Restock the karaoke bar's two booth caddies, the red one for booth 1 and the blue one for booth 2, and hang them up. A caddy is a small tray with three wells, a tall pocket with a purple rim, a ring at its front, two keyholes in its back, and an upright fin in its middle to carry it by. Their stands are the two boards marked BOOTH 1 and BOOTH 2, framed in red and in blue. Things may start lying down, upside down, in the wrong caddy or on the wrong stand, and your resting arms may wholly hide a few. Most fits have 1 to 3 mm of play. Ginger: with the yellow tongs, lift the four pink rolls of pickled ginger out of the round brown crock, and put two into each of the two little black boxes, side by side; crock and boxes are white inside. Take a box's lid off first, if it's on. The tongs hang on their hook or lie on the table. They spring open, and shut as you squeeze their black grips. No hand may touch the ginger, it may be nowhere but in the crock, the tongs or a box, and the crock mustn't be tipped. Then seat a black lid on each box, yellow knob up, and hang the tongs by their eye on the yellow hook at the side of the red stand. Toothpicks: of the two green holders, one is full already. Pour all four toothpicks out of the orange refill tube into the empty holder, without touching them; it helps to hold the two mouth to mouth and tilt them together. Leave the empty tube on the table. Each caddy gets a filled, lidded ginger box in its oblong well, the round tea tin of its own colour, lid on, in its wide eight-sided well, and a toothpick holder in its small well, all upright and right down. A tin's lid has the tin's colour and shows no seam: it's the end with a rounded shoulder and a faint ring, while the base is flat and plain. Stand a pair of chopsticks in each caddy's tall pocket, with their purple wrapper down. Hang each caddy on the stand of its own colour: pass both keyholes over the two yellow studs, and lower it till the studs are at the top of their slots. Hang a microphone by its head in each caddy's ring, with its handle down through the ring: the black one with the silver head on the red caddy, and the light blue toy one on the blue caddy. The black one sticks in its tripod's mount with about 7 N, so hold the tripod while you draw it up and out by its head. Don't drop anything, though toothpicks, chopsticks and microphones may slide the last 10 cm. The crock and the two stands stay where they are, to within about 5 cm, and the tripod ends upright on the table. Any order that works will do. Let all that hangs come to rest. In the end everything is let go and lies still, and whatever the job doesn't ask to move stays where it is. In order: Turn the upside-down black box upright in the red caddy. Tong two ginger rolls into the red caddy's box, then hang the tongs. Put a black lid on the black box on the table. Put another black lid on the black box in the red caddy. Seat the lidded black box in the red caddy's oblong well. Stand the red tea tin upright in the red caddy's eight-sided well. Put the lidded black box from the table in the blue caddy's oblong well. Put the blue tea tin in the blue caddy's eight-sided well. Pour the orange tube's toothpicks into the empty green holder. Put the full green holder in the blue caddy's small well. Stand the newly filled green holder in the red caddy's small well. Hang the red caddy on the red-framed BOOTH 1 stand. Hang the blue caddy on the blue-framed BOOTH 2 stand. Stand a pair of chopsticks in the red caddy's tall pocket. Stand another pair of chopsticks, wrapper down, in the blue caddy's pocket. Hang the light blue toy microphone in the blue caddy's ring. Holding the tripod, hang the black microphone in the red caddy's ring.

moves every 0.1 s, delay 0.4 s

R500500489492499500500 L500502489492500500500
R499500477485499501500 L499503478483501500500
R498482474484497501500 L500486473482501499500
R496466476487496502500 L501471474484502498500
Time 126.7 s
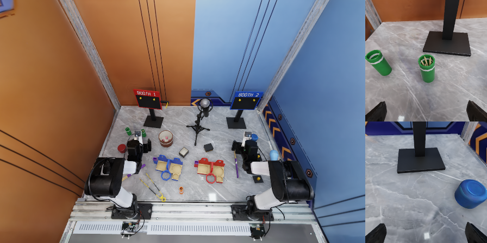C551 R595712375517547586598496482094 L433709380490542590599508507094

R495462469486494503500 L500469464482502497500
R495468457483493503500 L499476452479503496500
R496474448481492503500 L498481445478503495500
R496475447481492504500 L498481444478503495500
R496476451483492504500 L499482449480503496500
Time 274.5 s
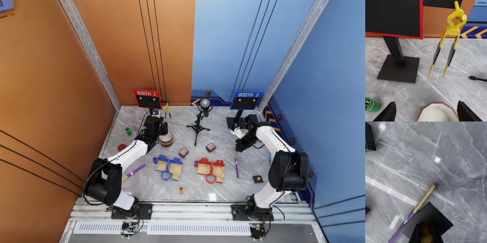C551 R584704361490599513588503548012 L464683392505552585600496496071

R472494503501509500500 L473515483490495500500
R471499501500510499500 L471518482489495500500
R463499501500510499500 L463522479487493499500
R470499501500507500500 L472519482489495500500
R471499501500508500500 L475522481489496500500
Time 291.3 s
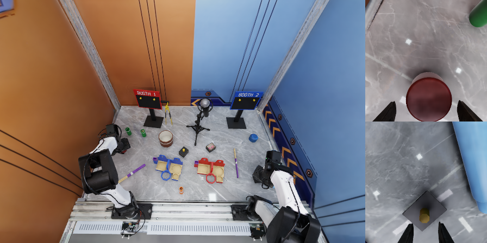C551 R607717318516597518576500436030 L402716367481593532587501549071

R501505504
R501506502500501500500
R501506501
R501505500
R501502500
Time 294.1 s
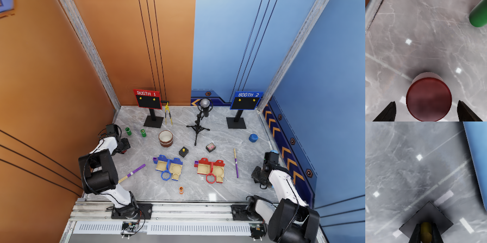C551 R607722319516597518576500435012 L402716367481593532587501549071

R480475524498500500500
R478484522496497500500
R484489515497498499500
R483489517498496499500
R481489520497493499500
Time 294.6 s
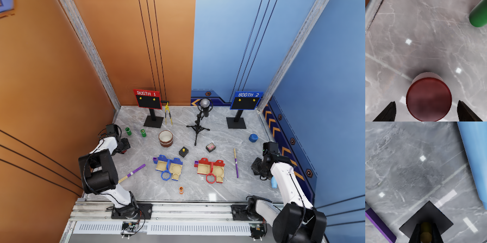C551 R603708327514597520575503434012 L402716367481593532587501549071

R475488526497490499500
R482491519498492499500
R479493516498491499500
R475495516497490500500
R467495521496487500500
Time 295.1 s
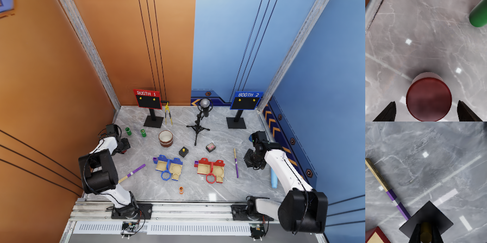C551 R593703337510598517581502441012 L402716367481593532587501549071

R476496515497490500500
R475498512497491501500
R471499512497490501500
R463499516496487501500
R471500512497489501500
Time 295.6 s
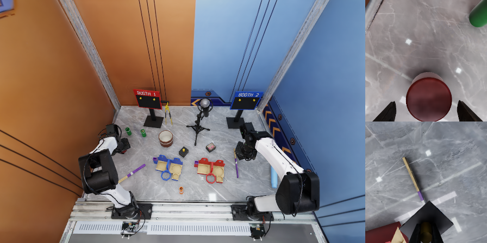C551 R583701347508598516589501454012 L402716367481593532587501549071

R472502509497491501500
R469503508497491500500
R461504512497490500500
R457507512498491500500
R460509510498493500500
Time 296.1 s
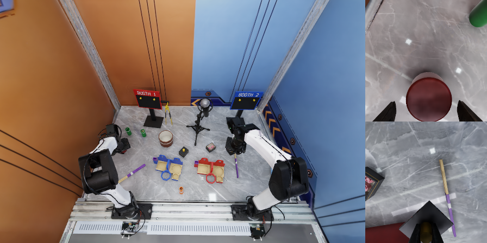C551 R571701353504599514594501466013 L402716367481593532587501549071

R472507506498496500500
R476508506
R479507506
R482506505
R483507505500499500500
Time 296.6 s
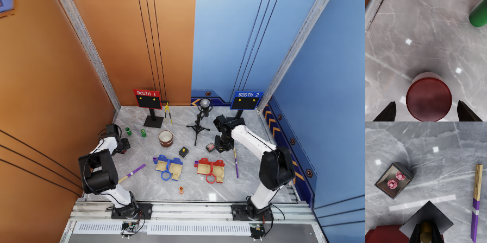C551 R556703359502599512598500479013 L402716367481593532587501549071

R487507506
R488507507
R490507507
R492506506500499500500
R493505506
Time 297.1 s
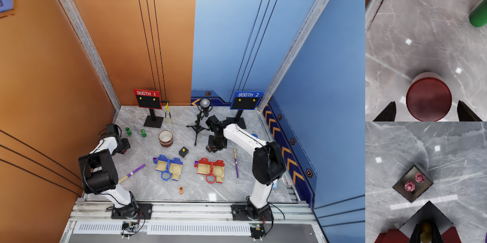C551 R549706361502599510598500480013 L402716367481593532587501549071

R494504504
R496505505
R498505505
R498505505
R499504504
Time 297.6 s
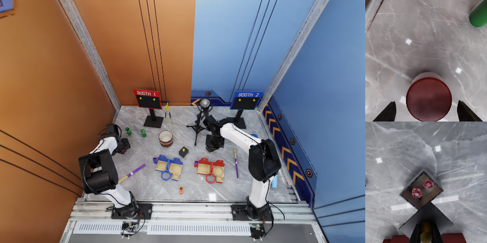C551 R546709363502599510598500480013 L402716367481593532587501549071

R499502502
R499501502
R499501501
hold
hold
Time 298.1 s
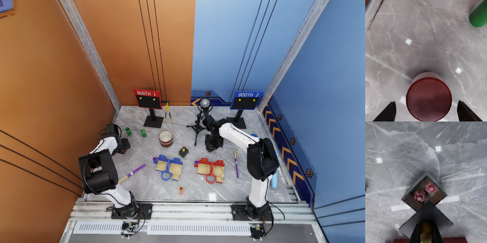C551 R545710364502599510598500480013 L402716367481593532587501549071

hold
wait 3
R499502504
R499505507
R500506508
R501506507
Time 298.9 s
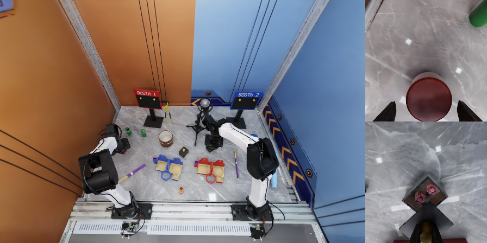C551 R545710365502599510598500481013 L402716367481593532587501549071

R503504506
R503503507
R504503506
R504503506
R503503505
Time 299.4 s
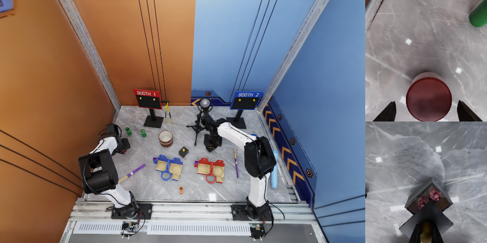C551 R544712367502599510598500482013 L402716367481593532587501549071

R503503505
R503503505
R503503505
R504503505
R504503505
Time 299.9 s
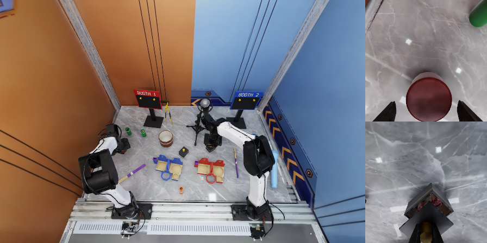C551 R544713369502599510598500482013 L402716367481593532587501549071

R504503504
R503503504
R503502503
R502501503
R503501502
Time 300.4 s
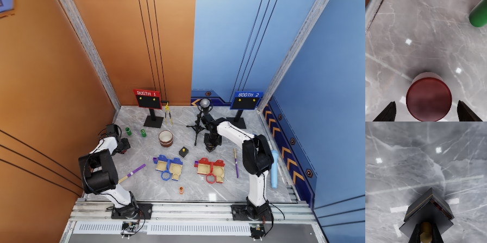C551 R545715370502599510598500482013 L402716367481593532587501549071

R503501502
R503501501
R503501501
R503501501
R502501500
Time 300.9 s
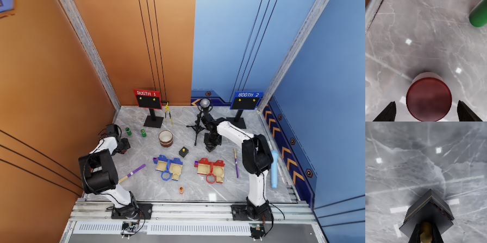C551 R545715371502599511598500482013 L402716367481593532587501549071

hold
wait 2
R500501499499501499514
R500501499499501499512
R500501499499501499508
hold
